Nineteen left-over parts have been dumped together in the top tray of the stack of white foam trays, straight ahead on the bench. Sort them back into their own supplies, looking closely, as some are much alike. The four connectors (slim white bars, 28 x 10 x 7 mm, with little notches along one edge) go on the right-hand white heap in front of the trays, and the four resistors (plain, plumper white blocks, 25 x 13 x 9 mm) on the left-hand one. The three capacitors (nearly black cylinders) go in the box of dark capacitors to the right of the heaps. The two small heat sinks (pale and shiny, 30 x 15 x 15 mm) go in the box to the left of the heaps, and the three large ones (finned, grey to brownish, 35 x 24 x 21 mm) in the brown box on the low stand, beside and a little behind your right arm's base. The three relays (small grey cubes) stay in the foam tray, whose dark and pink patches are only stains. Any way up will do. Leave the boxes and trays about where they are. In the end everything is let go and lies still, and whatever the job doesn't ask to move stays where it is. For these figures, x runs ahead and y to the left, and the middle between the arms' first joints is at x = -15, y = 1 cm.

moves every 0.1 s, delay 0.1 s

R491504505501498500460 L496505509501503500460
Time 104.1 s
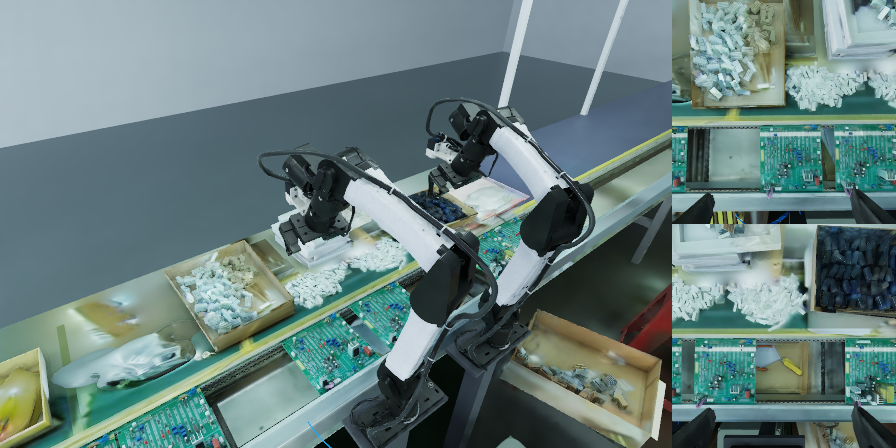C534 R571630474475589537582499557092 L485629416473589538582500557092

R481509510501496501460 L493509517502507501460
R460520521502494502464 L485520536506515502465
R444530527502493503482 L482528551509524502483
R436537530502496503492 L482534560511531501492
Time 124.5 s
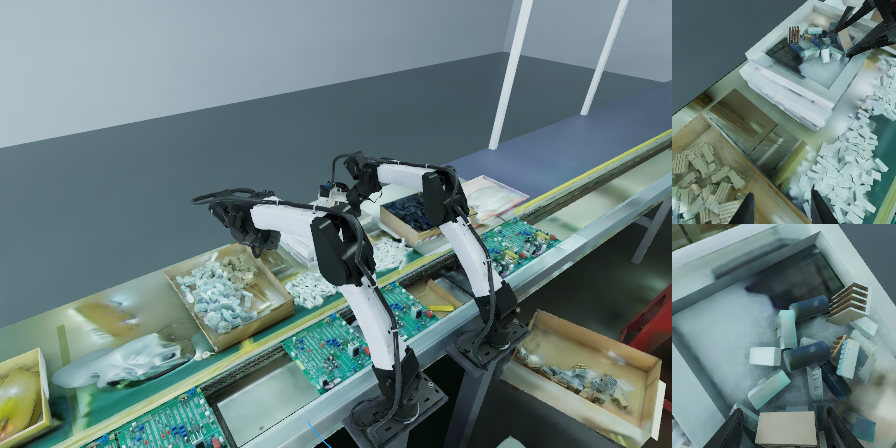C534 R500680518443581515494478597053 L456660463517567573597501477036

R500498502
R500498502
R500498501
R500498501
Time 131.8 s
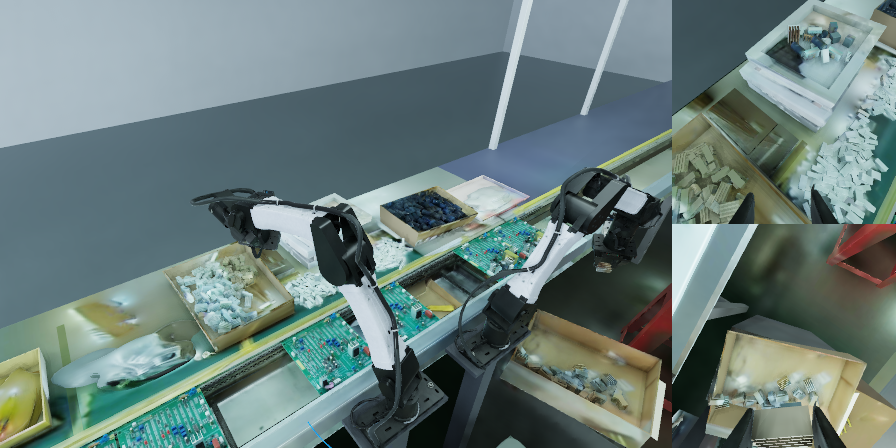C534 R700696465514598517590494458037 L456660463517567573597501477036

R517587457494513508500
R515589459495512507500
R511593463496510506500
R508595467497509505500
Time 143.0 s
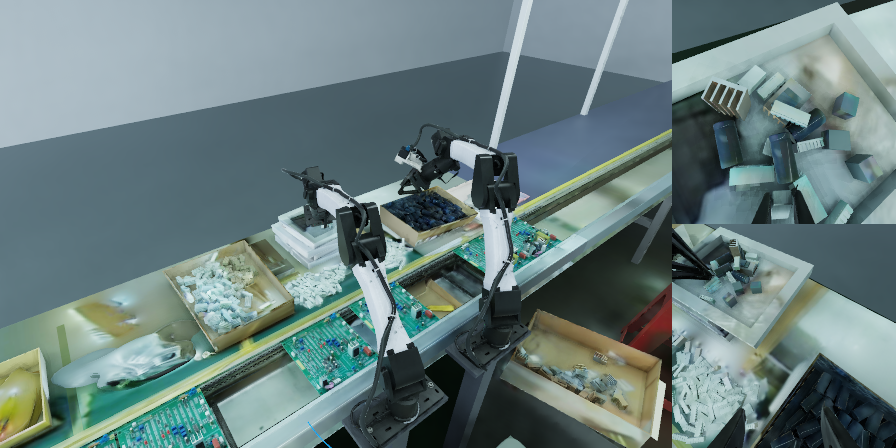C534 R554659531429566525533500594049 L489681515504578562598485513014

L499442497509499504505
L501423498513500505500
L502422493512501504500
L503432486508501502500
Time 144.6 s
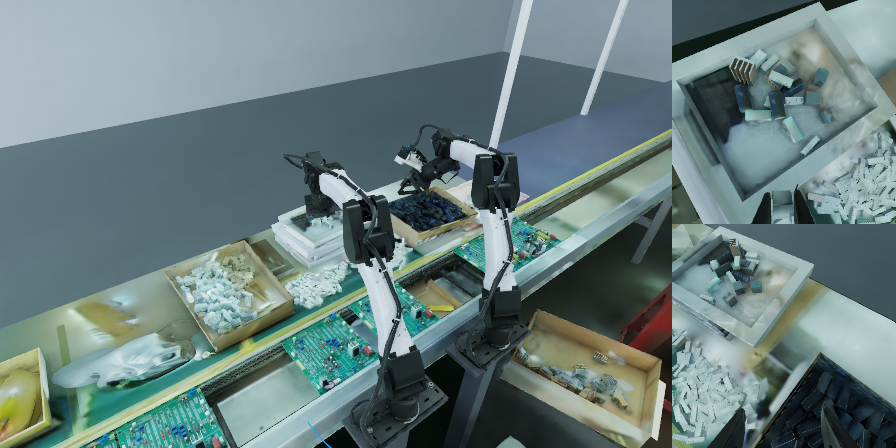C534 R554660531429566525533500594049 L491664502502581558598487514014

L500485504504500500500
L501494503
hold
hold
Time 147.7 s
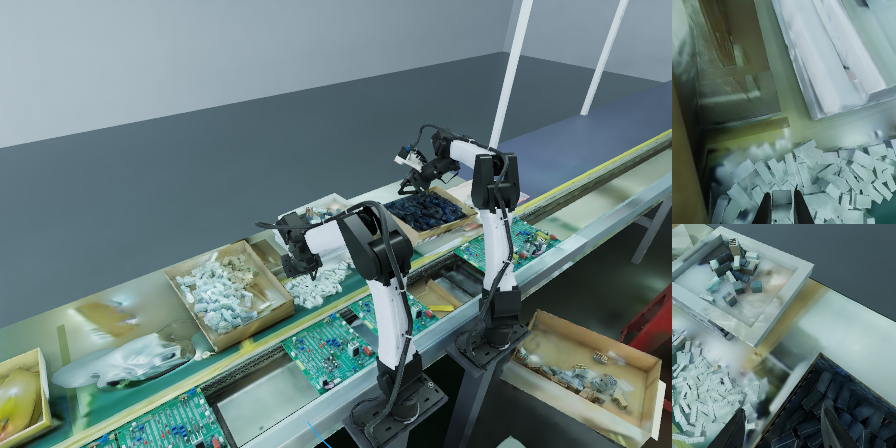C534 R554660531429566525533500594049 L474688464486580558592488538013

L504528488493500498500
L504528488493500498500
L504528488492500498500
L504528487492500498500
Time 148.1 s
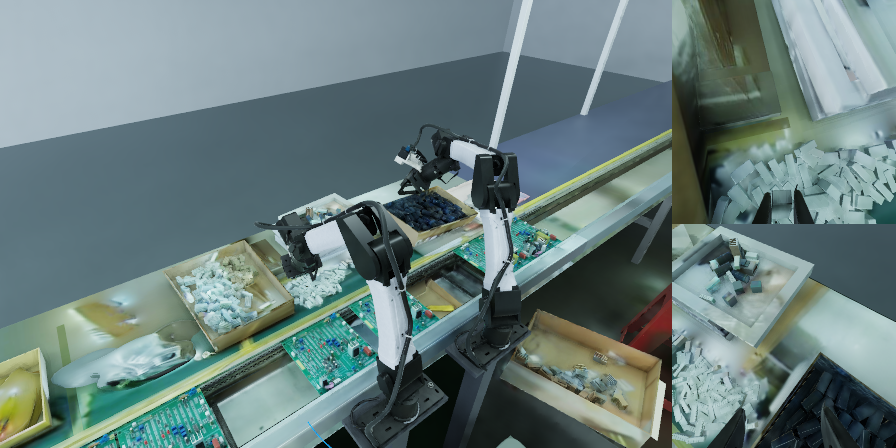C534 R554660531429566525533500594049 L474689463487580558592488538013

L503523489494500498500
L502514493496501499500
L500504497
hold
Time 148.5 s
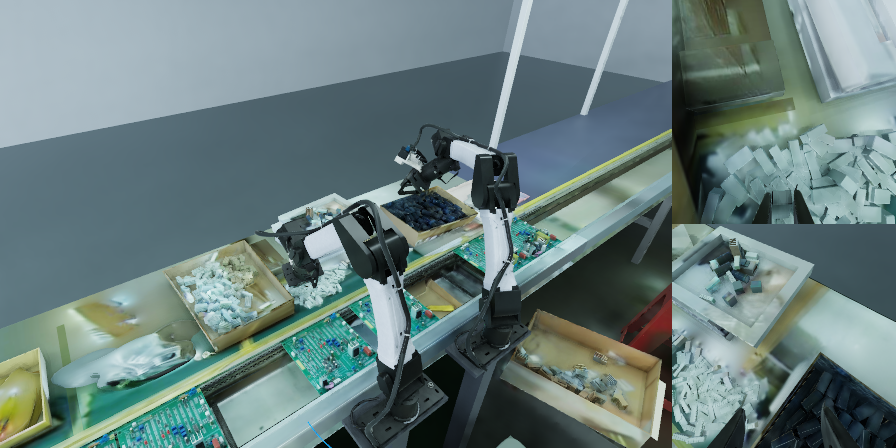C534 R554660531429566525533500594049 L475695461488584554592489538013

hold
hold
hold
hold
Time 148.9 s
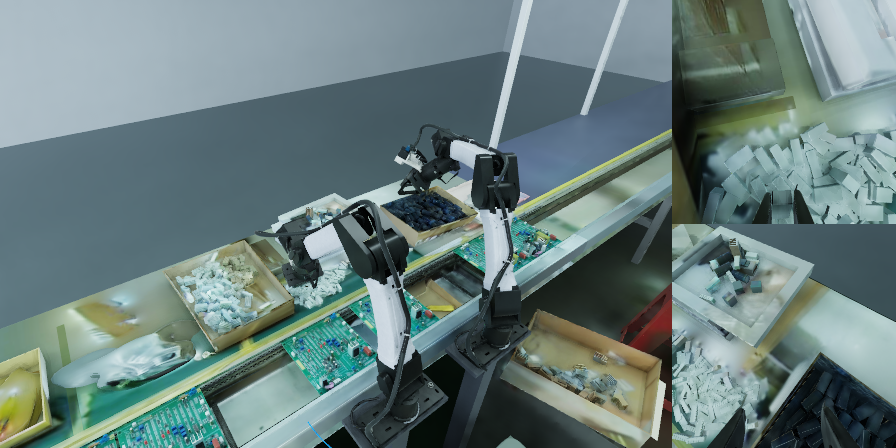C534 R554660531429566525533500594049 L475695461488584553592489538013

L500499501500500500514
L500499501500500500513
L500499501500500500507
hold
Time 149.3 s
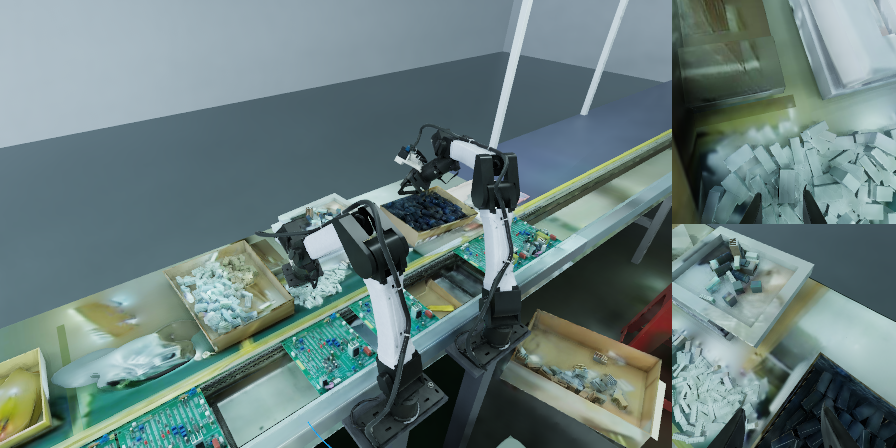C534 R554660531429566525533500594049 L475695460488584553592489538026

hold
L499499502
L500485502
L500471502
L498448506503496503500
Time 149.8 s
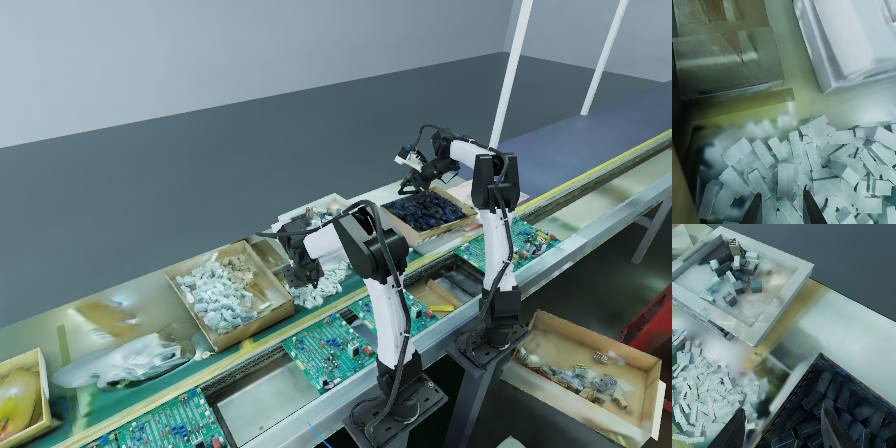C534 R554660531429566525533500594049 L476696458491587549591487538026

L496426512507493507500
L501418529509491509500
L508422545510490510500
L518446560508489508500
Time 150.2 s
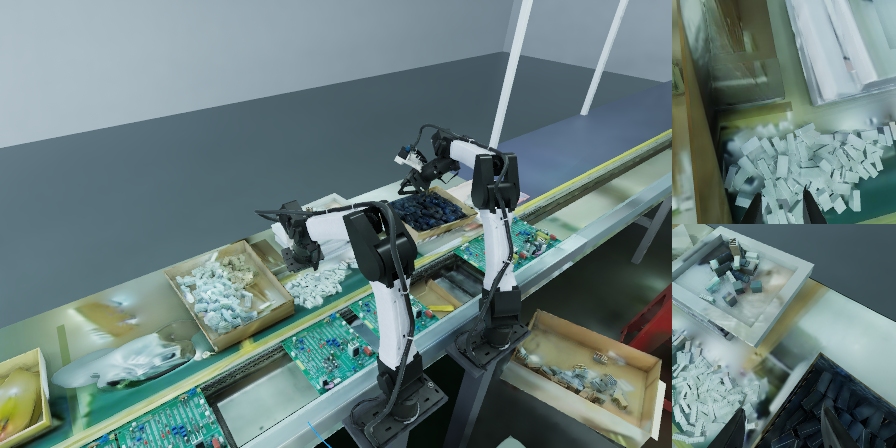C534 R554660531429566525533500594049 L476676465483584551590492543026

L522468565506488506500
L521488568505486505500
L521501567503485504500
L519500565503485504500
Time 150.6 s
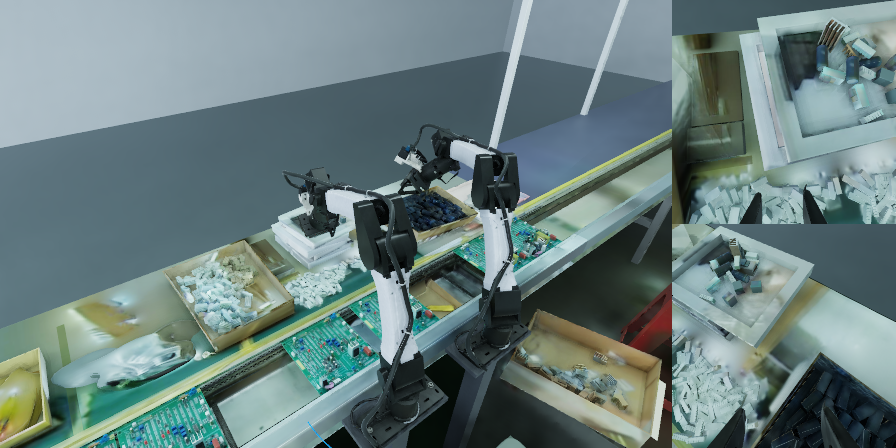C534 R554660531429566525533500594049 L485670488474580554588496548026

L518493565505486504500
L515492558505490504500
L514495551505493503500
L510504539504496502500
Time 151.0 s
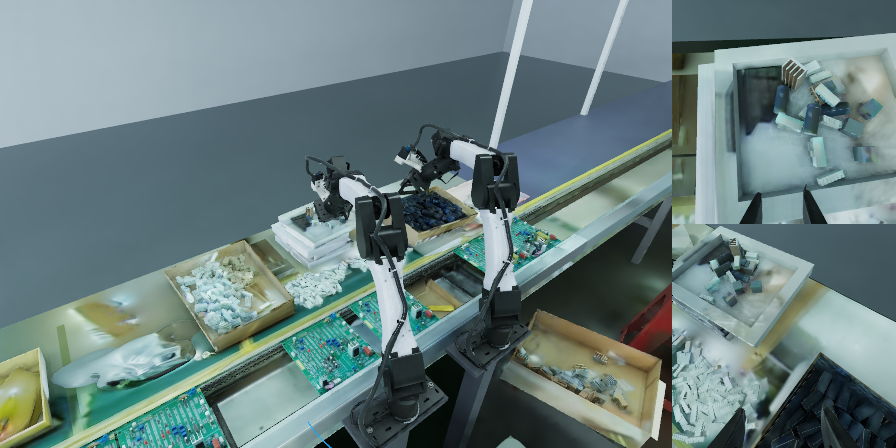C534 R554660531429566525533500594049 L491670508468578553584498554026

L509511531503498501500
L507512519
L507510512
L506503507
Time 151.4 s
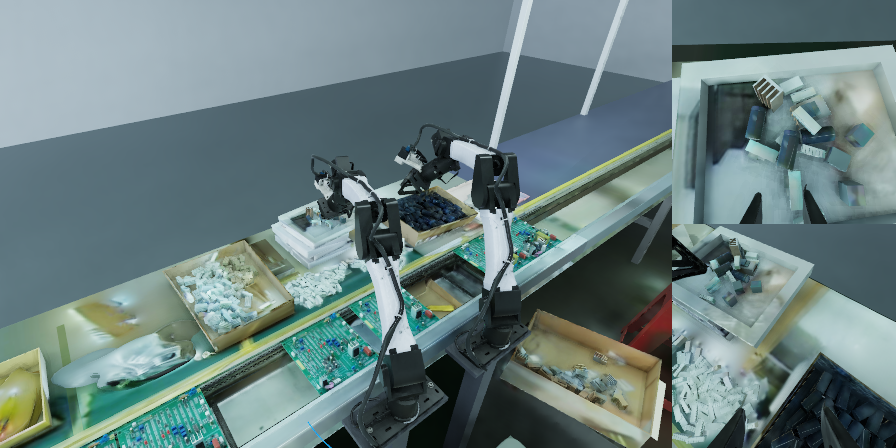C534 R554660531429566525533500594049 L492676515467578553584498555026

L506497507503499500500
L506497506503499500500
L506497505
L506498505
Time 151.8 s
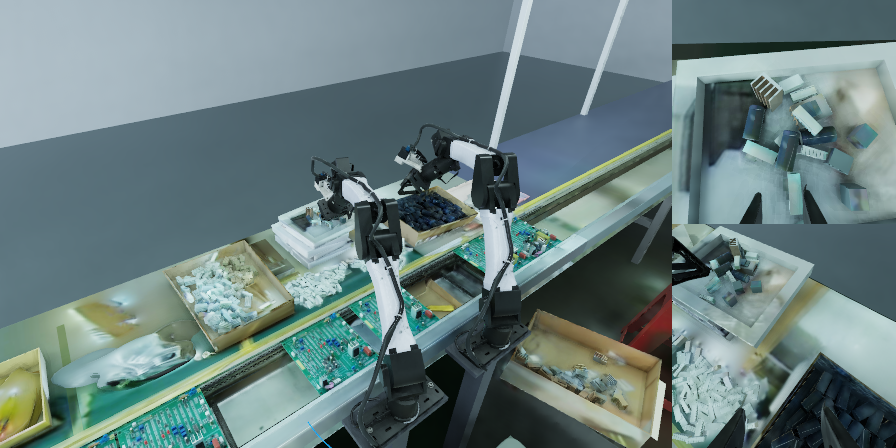C534 R554660531429566525533500594049 L492676515467578553583498555026

L506498504
L506499503
L504499502
hold
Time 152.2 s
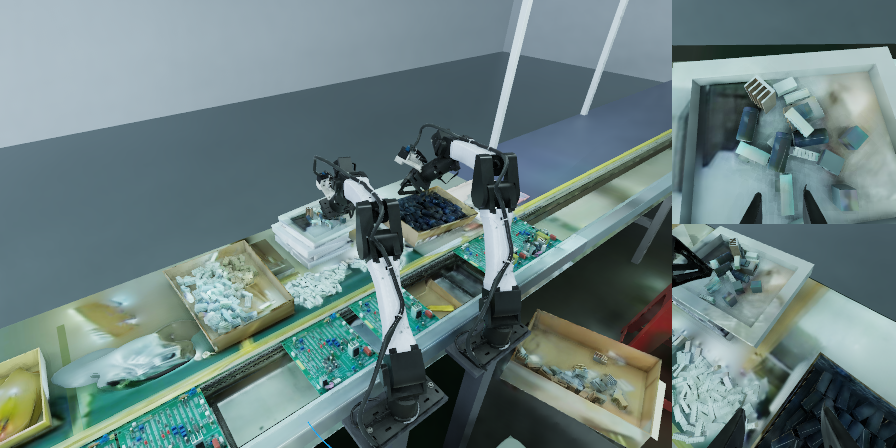C534 R554660531429566525533500594049 L494675516467577554583497555026

hold
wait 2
L498509499498500500500
L498517498497500500500
L498523498496500499500
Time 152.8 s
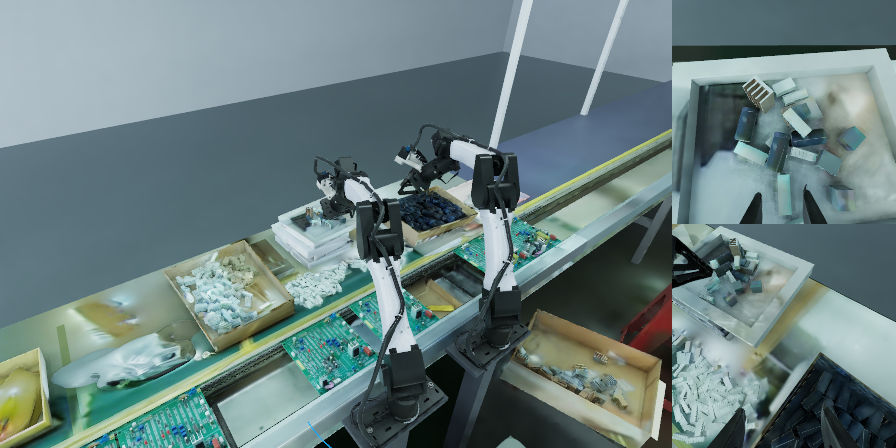C534 R554660531429566525533500594049 L494675517466576555583497556026

L498529496494500499500
L499528495494500499500
L499524495494500499500
L498515496496500500500
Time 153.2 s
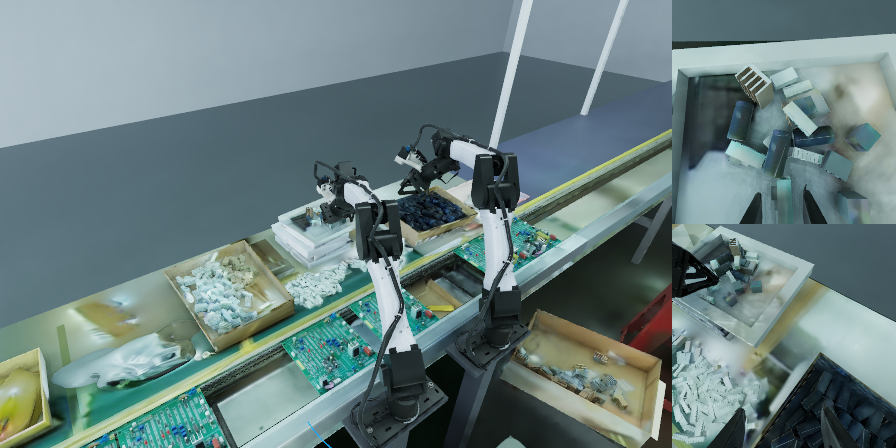C534 R554660531429566525533500594049 L494681517466578552583498556026

L498509497
L498506497
L499506497
L499506497
L499506497
L499506497
L499506497
L499505497
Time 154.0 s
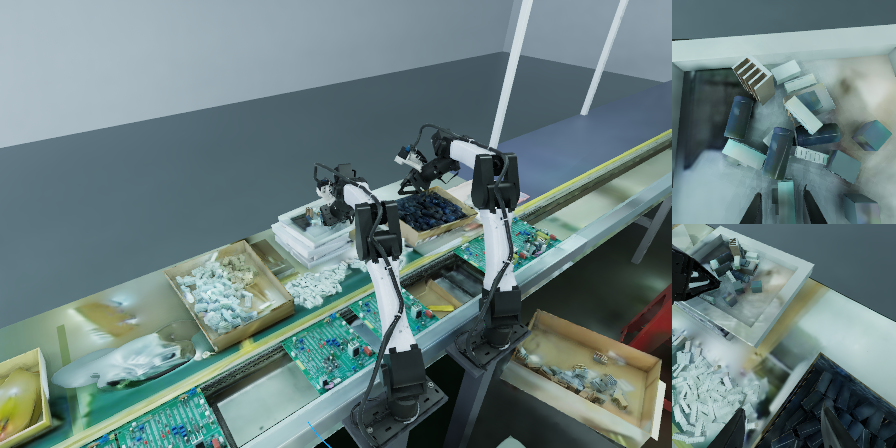C534 R554660531429566525533500594049 L493682516466579551583499556026

L499504498
L499503498
L499502499
hold
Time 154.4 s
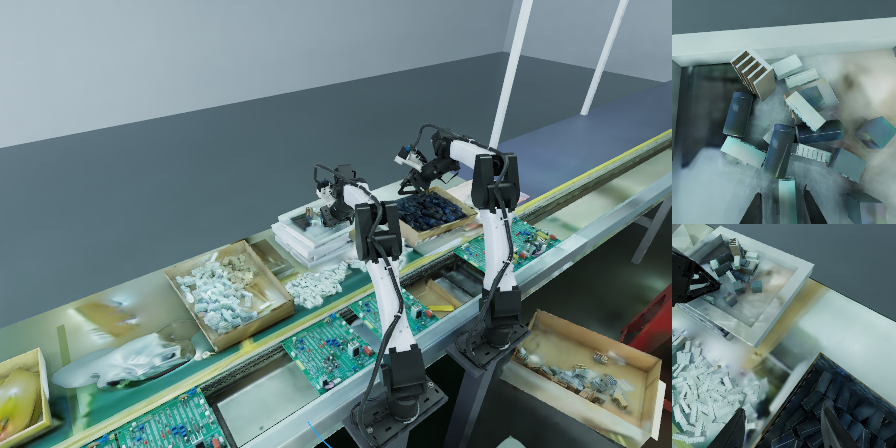C534 R554660531429566525533500594049 L494683516466580550583499556026

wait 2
L501500500500500500495
L501500500500500500495
L500500500500500500490
L500499500500500500490
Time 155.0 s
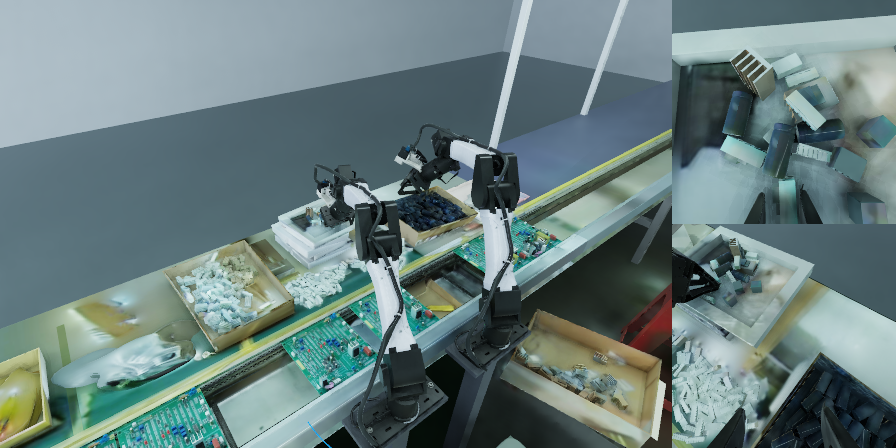C534 R554660531429566525533500594049 L494683516466580550583500556017

L500498500501500500492
L500498500501500500494
L500480500504500500495
L500461500507500501495
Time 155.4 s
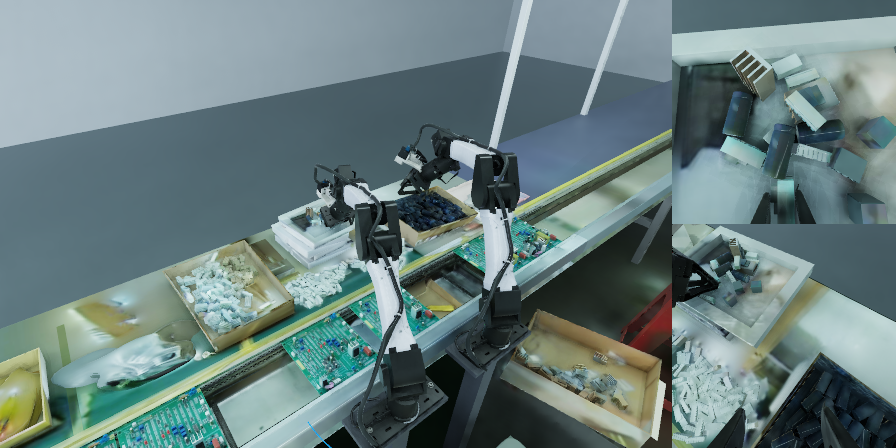C534 R554660531429566525533500594049 L494683516466579550583500556015

L501442499511500502505
L501422499514500502500
L498421492512500502500
L495428484509500501500
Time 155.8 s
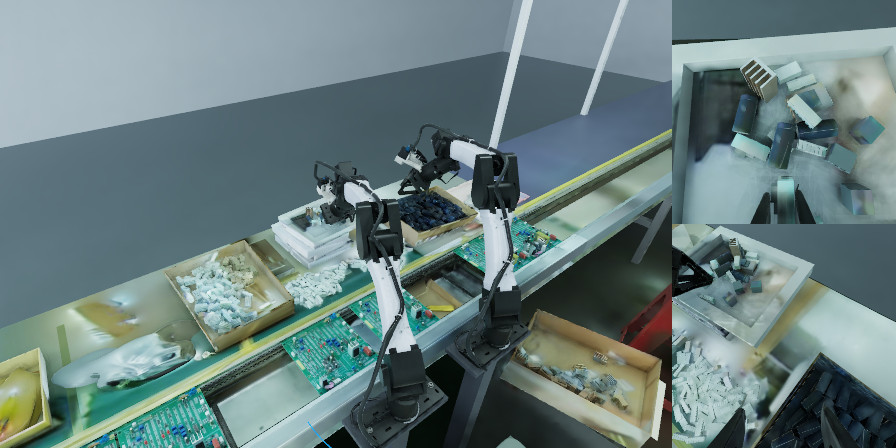C534 R554660531429566525533500594049 L494676514466578552583499556015

L492444477504501500500
L488460469500501499500
L489472473500501499500
L492477481
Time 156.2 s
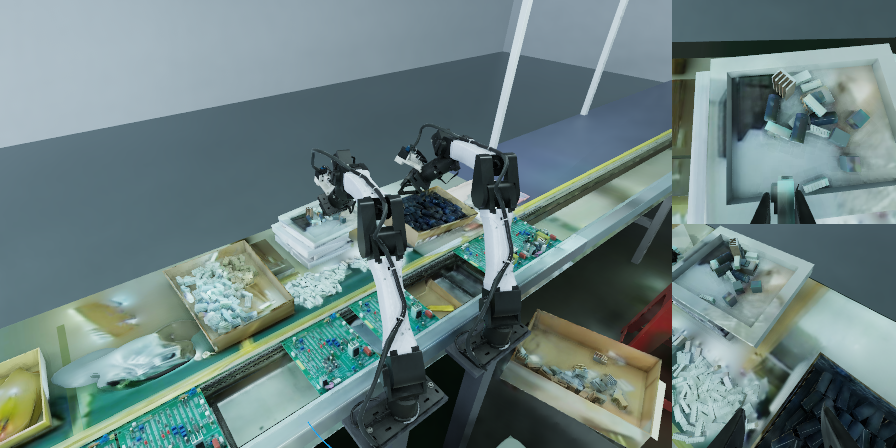C534 R554660531429566525533500594049 L491668506466580549582501557015

L498476491504502499500
L501473498505502500500
L500470500507502500500
L500470501507501500500
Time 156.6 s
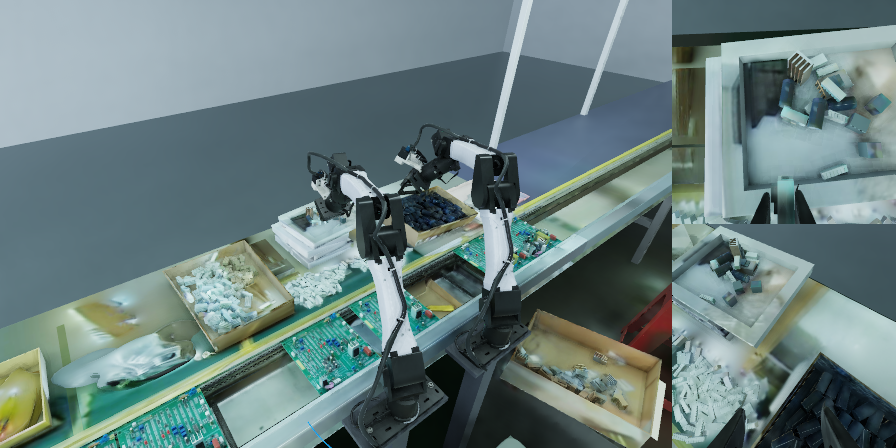C534 R554660531429566525533500594049 L491670503467582547583502556015

L500470501507501500500
L500469501507501500500
L499472501507500500500
L499479501505500500500
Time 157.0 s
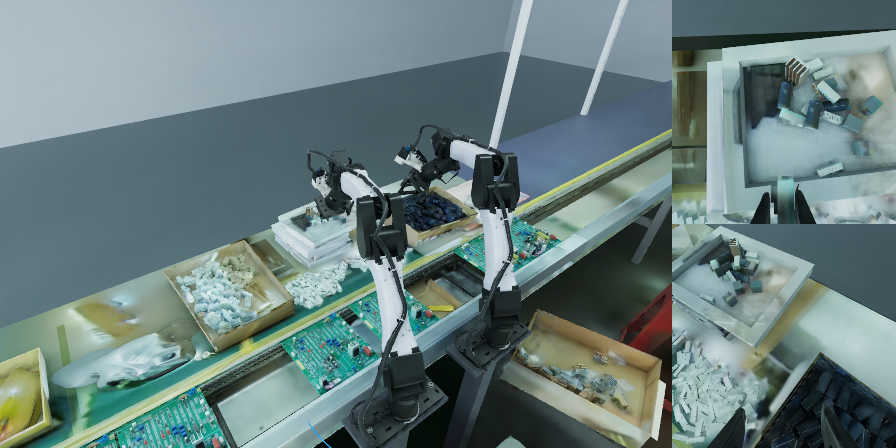C534 R554660531429566525533500594049 L491665503467580550583500555015

L499489502503500500500
L499497503
L500499502
L499500502
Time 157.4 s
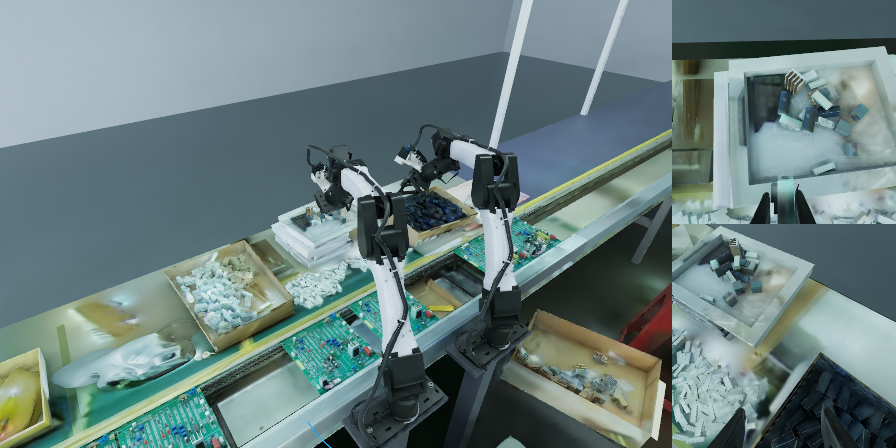C534 R554660531429566525533500594049 L491662503467579552584498555015

hold
hold
hold
L500502501
L500502501
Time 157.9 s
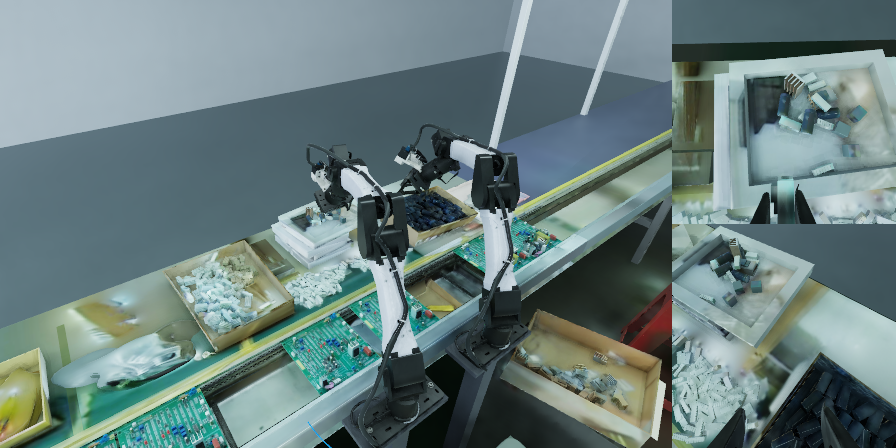C534 R554660531429566525533500594049 L491661503467578553583498555015

L500502501
L500503500
L500504500
L500504500
L492501492499498500500
L485498485499496500500
L465502465497490498500
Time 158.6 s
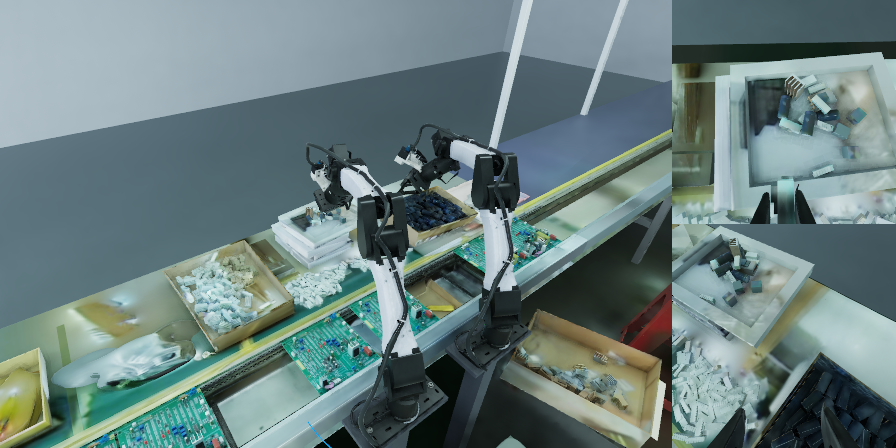C534 R554660531429566525533500594049 L489661503466578552583498556015

L450505447495486497500
L441503436494482494500
L440501433493480492500
L444502433492479489500
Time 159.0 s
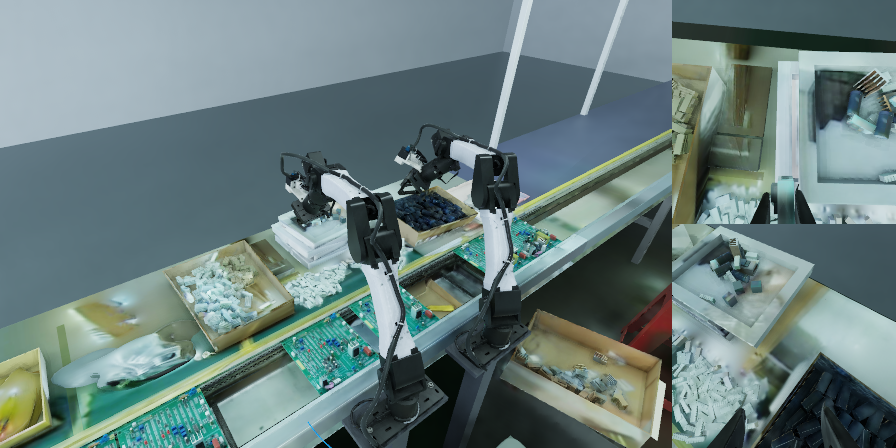C534 R554660531429566525533500594049 L468664484461584539571500571015

L447502436493479488500
L446505444495479488500
L446518449496479488500
L460552463494484487500
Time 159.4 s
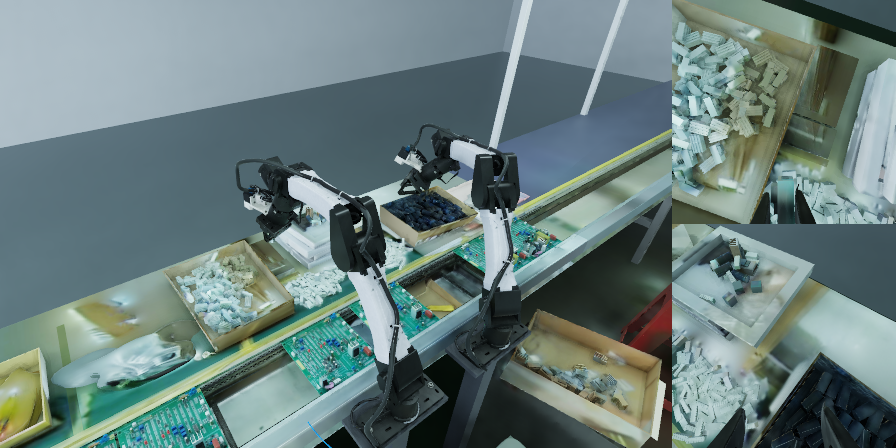C534 R554660531429566525533500594049 L448662462463590523551499586015

L475577474494488486500
L493579488495494489500
L506575494495498491500
L511559497496499493500
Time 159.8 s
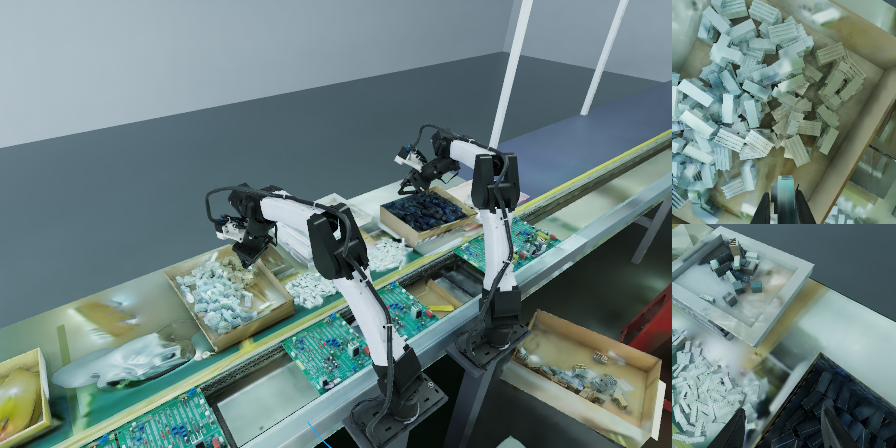C534 R554660531429566525533500594049 L438682456468593517541498591015

L511546496496500494500
L511535496496500495500
L511529496497500495500
L511525496497500495500
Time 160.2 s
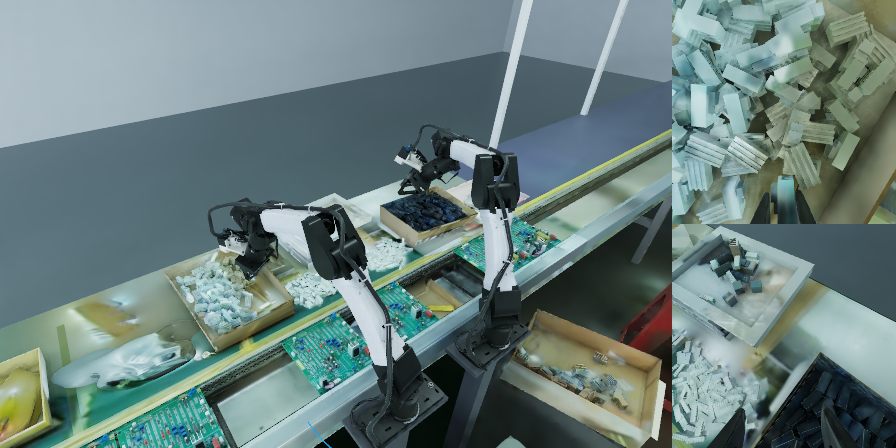C534 R554660531429566525533500594049 L439689456468593517541497591015

L511522496496500495500
L510520497496500495500
L510519497497500496500
L509519497497500496500
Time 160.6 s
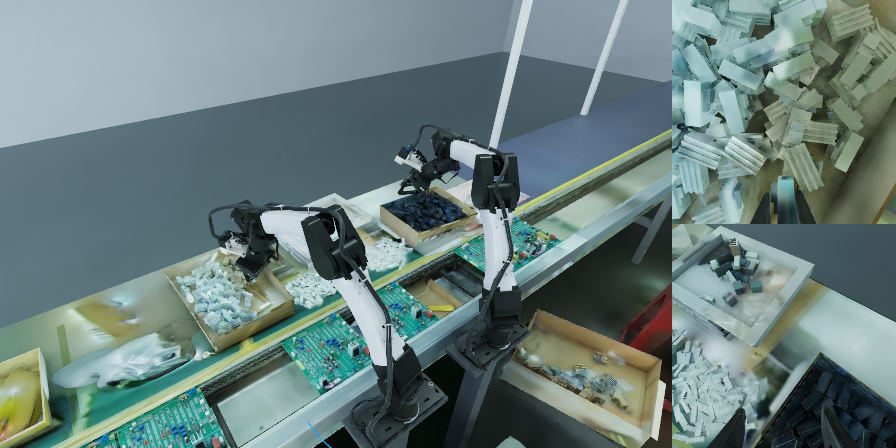C534 R554660531429566525533500594049 L439690456469594517541497591015

L508516497497499496500
L506510499498500497500
L505505500
L504504500
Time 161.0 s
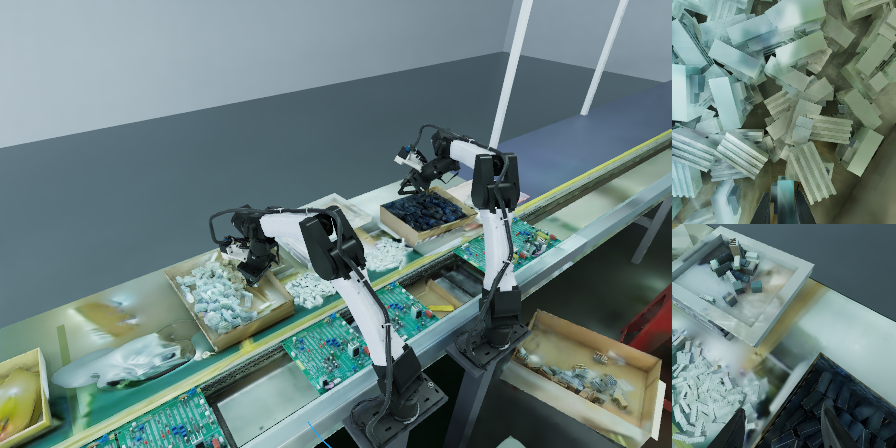C534 R554660531429566525533500594049 L440693455471595515541498591015

L504504500
L504503500
L504503499
L503503499
L502503499
L502503499
L502503499
L502503499
L502503499
L502503499
L501502499
L501502499
L501502500
L501502500
L501502500
L501502499
L501502500500500500514
L501502500500500500513
L499498500500500501507
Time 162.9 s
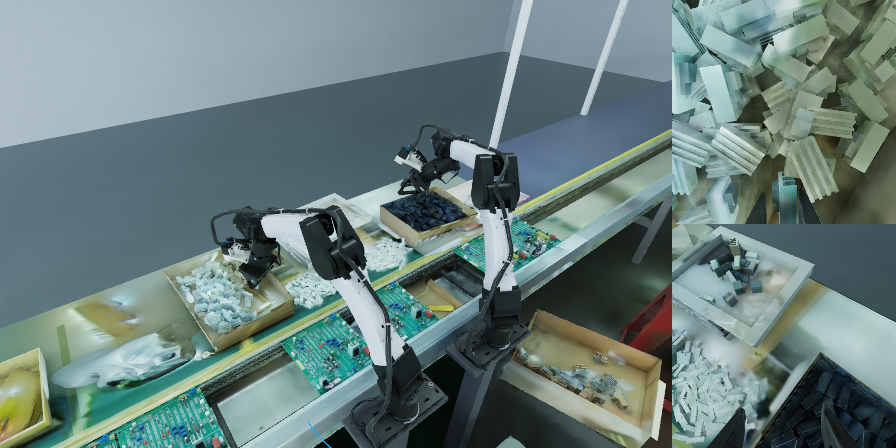C534 R554660531429566525533500594049 L443696454474596513542499591027

L493491502502499503500
L492491502502499503500
L493491502502499502500
R489499498500498500495 L493476502502499502500
R479499497500496500495 L494461503502499502500
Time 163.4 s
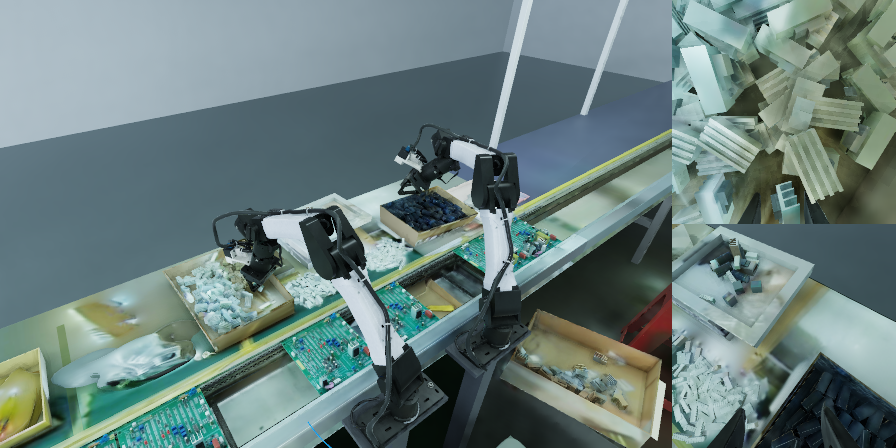C534 R554660531429566524533500595048 L443696454475596512542500591027

R458499494494505504490 L493442507508510507500
R444499493488516507490 L493431509513520511500
R442506490479528509492 L501429509516532513500
R448509487473535510500 L505427508518538515500
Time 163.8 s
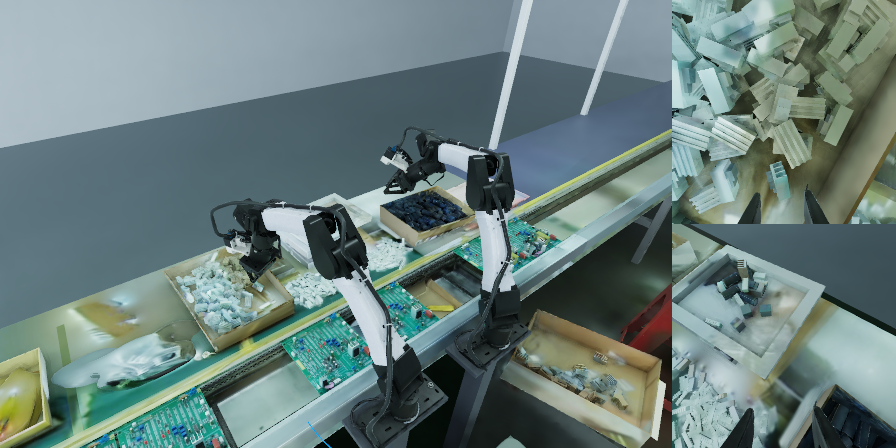C534 R536660529427563526537505593035 L443684456474594522554495584027

R458509491471541510500 L513438509517542515500
R463509495470544510500 L521452511516545514500
R465508497470545509500 L528464514515547513500
R465506499471546509500 L531467515516547513500
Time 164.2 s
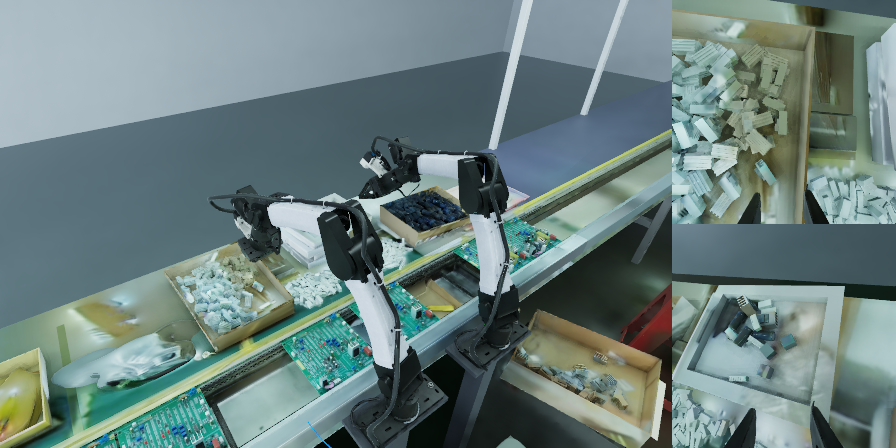C534 R519663524432565534564531570035 L448672460478585548583491554027

R462505501473546508500 L534466517517547513500
R458504505475547508500 L536464519519547513500
R453510507478542506500 L535463519519543513500
R452521506479538504500 L534463518518538512500
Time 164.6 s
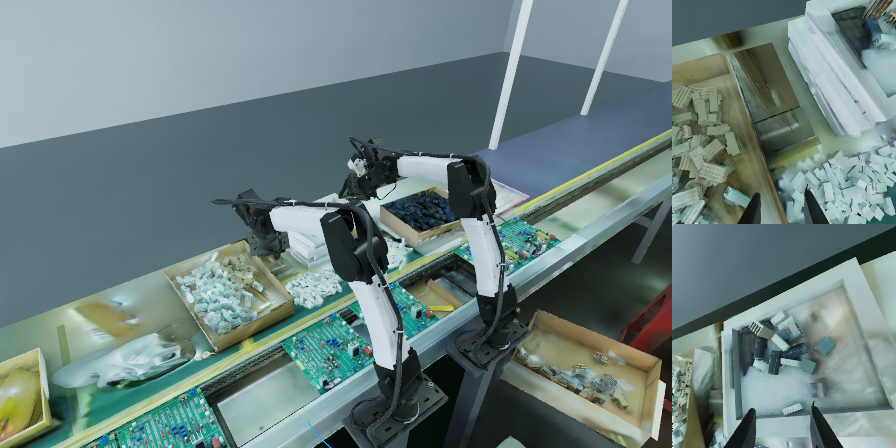C534 R502661520441570541581549532035 L457669466498577564599491513027

R461530508485527502500 L527465513515529510500
R469532509492517502500 L522467510513522508500
R485528510497510501500 L514470507510515507500
R493523511499507500500 L508471506509510506500
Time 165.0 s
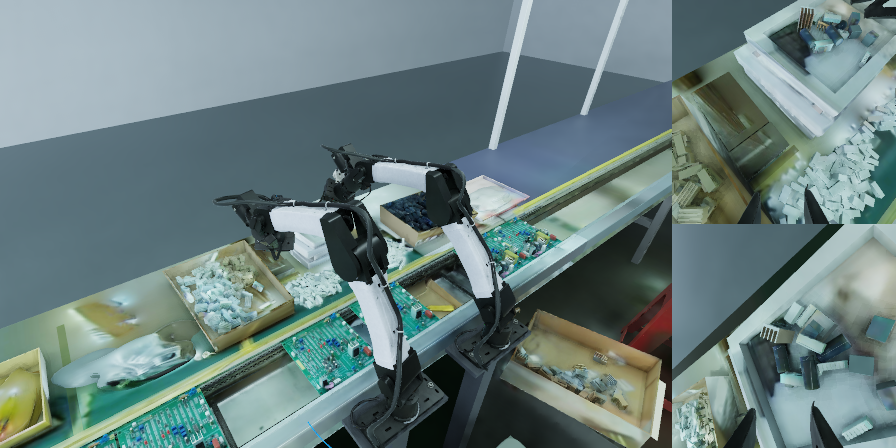C534 R490669518447574541584554511035 L463667468511571570599495490027

R497516510501505499500 L505472505507506506500
R499516508500504498500 L503473505507504506500
R499516507500504498500 L502473504506503505500
R499517506499504498500 L502474504506503505500
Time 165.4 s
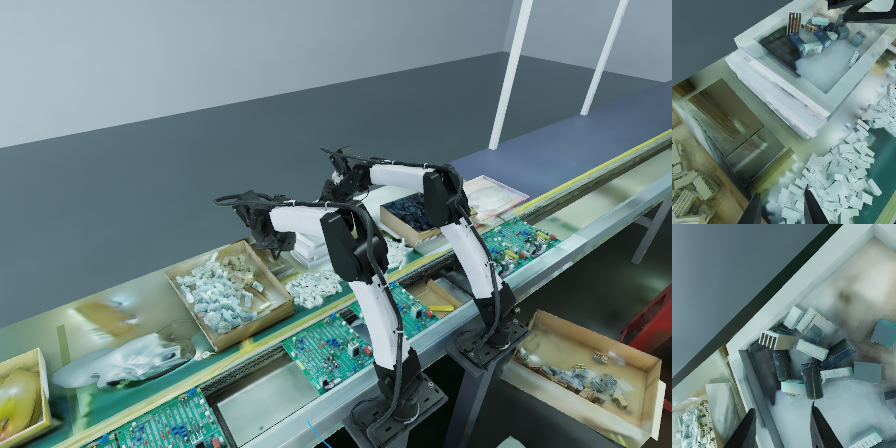C534 R490668520447573542583554510035 L464667468512570570599495487027

R499517506499503498500 L502475504506503505500
R499517506500503498500 L502479503505502504500
R499514505 L501487502503501502500
R500507503 L500495501
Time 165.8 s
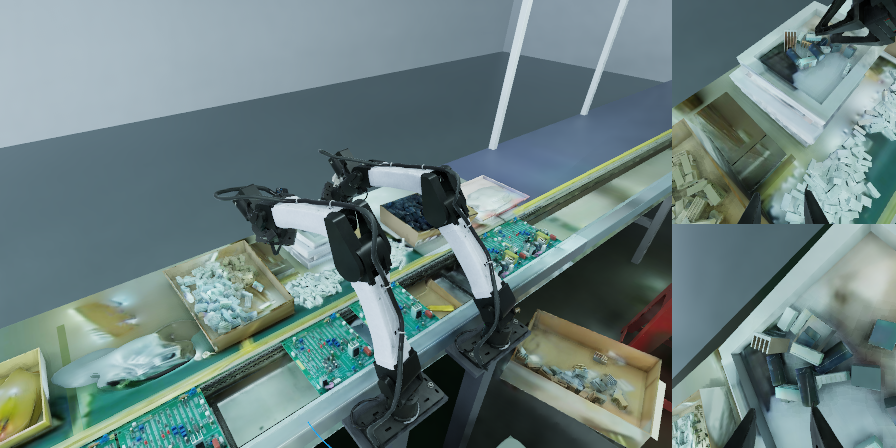C534 R490672521449574543584553508035 L464660469511567574599500485027

R500502501
L499503500
L500503500
L500502499
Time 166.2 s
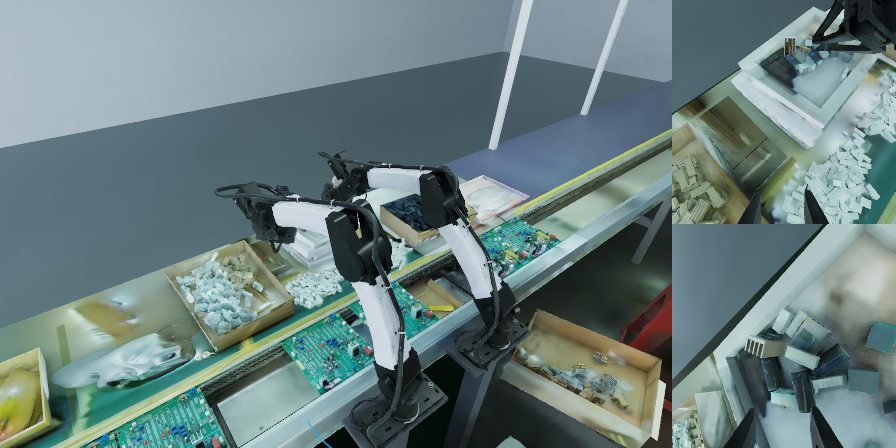C534 R490673521450574544585553507035 L464660469511567574599501484027

L500503499
L500503500
L500503500
L500503499
L500503499
L500503499
R502508501498499498500 L500503499
R503516501497498497500 L500503499
R503520501497497496500 L500502499
R503519501497496496500 L500502499
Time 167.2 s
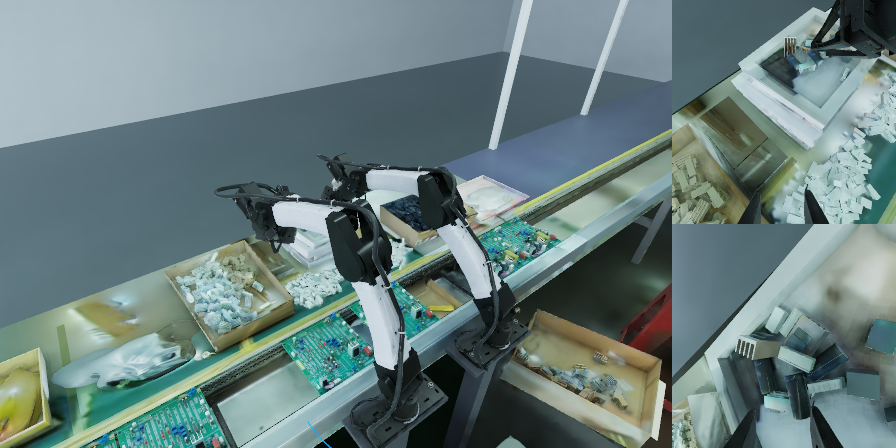C534 R490678521451577542586551506035 L464660469511566574599501484027

R503511501498497497500 L500502499
R502505502499497498500 L500502499
R502497503 L500502499
R502495503 L500502499
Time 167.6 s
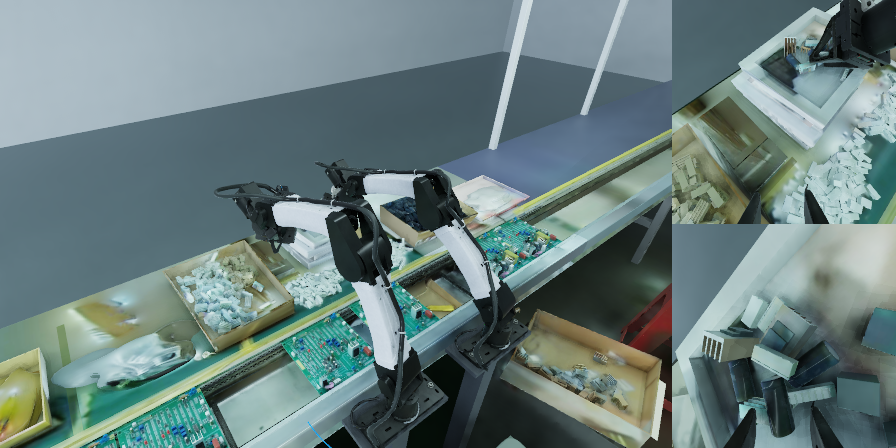C534 R490682521453579540587548507035 L464660469511566574599501484027

R503495503 L500502499
R503495503 L500502499
R502495503 L500502500
R502495502
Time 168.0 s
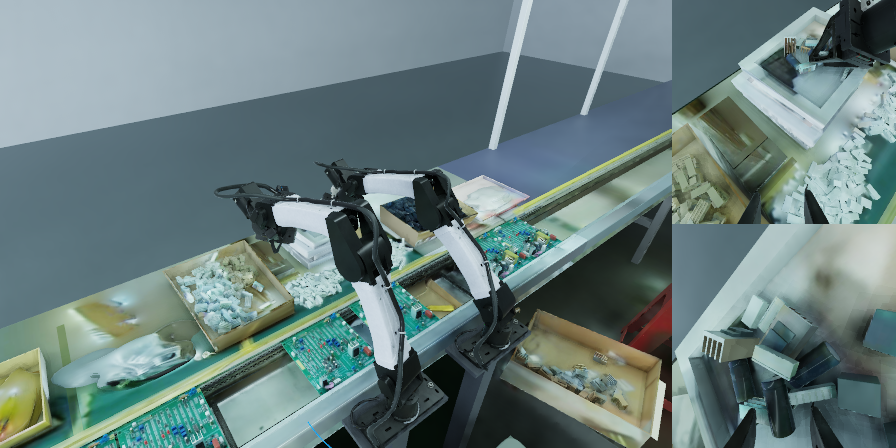C534 R490682521454579540587548507034 L464660469511566574599501484027

R503495503
R502496502
R500497501
R501498501
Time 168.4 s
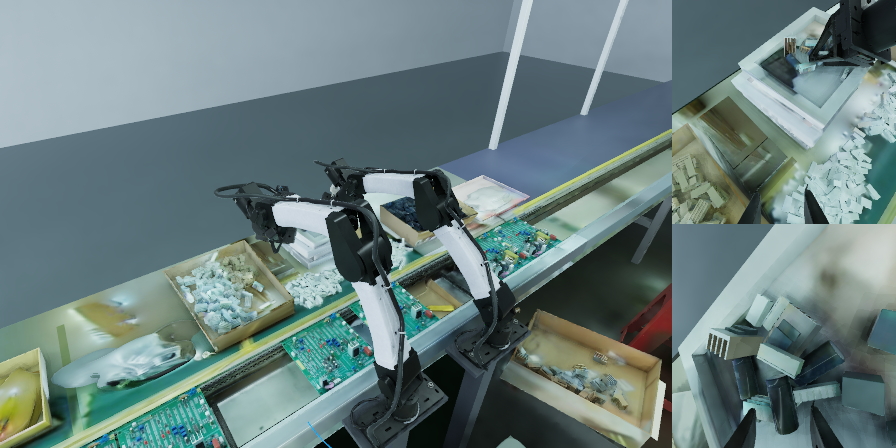C534 R490681520453579539587548509034 L464660469511566574599501484027

R502498502
R502499501
R502499502
hold
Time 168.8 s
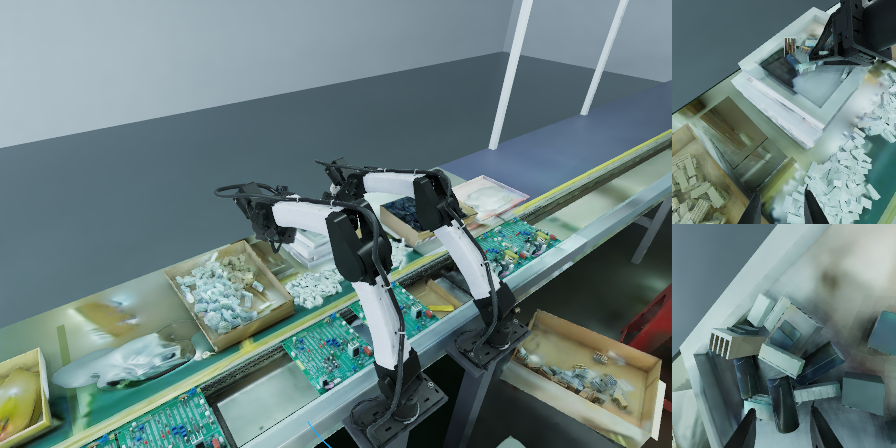C534 R490681521453579539587548509034 L464660469511566574599501484027

hold
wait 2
R500499500500500500495
R500499500500500500495
R500499500500500500490
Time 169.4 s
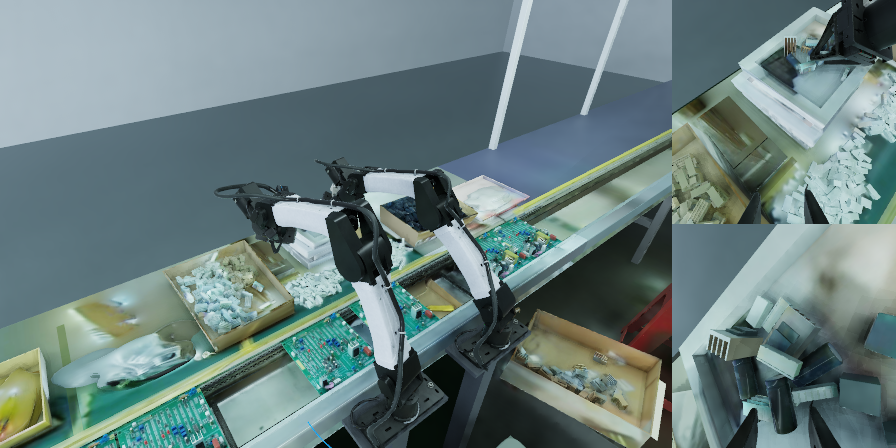C534 R490681521453579539587548509030 L464660469511567574599501485027

R500499500500500500490
R500499500500500500490
R500498500501500501490
R499482500503500503491
